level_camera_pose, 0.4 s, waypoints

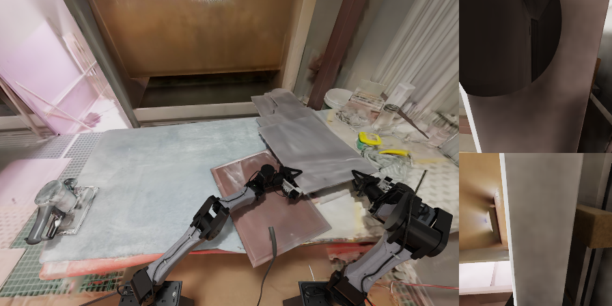R 551 714 484, -24 14 96, 6 99 -13, 23. L 308 725 496, 97 0 24, 3 99 -12, 23. Camera 825, -2 75 66, 100 2 0
R638678371476514596506599487023 L577681374597500524503599488023

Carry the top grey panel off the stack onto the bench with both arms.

R636669370474509596509599493000 L576672373596495526507600493000
